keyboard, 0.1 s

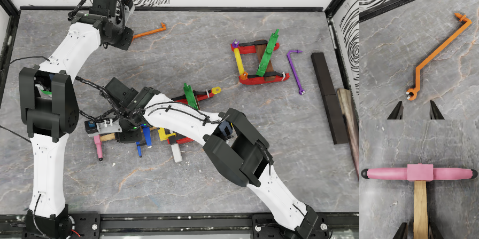R -168 833 269, -45 89 -10, -24 -2 97, 25. L -166 798 591, 19 85 48, 92 2 -40, 30. Camera 853, 2 93 36, 100 -2 0

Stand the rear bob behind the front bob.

R> d1 r2 L> x1
